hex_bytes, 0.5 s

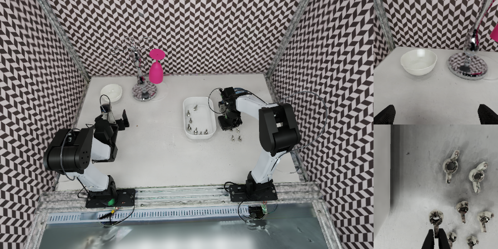R 210 844 506, -2 100 7, 96 0 27, 7. L -341 769 543, -10 19 98, 99 -3 11, 91. Camera 891, 1 85 53, 100 -1 0

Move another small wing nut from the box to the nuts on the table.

7FD8018CB7F37FA819FFF800800800800800800000
